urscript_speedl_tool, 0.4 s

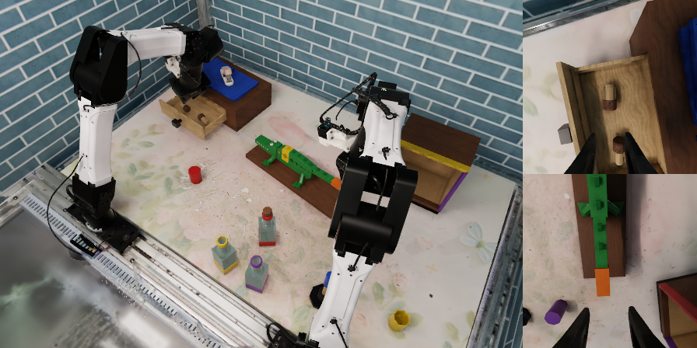R 208 677 535, -10 99 14, 69 -3 72, 40. L -222 714 856, -24 93 29, 77 0 63, 30. Camera 817, 0 78 62, 100 0 0

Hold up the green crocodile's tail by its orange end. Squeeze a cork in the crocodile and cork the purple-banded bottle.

speedl(in_tool([0.001, 0.001, 0.000, 0.00, 0.01, 0.01]), a=5) # right
rq_move(145) # right
speedl(in_tool([0.000, 0.000, 0.000, 0.00, 0.00, 0.00]), a=5) # left
rq_move(172) # left
